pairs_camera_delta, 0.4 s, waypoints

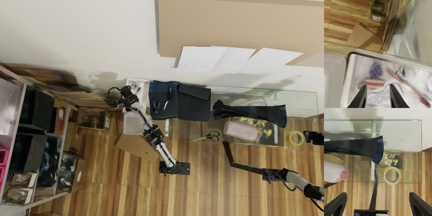R 845 139 1175, 2 -29 96, 100 5 0, 94. L -229 -16 1465, -26 14 95, -15 -98 11, 34. Camera 1499, 0 -19 -98

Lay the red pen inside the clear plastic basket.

R: position x=+0 y=+0 z=+0 | L: position x=-2 y=-24 z=-31 rotation rx=+3.1 ry=-2.4 rz=+25.2 grip=-1
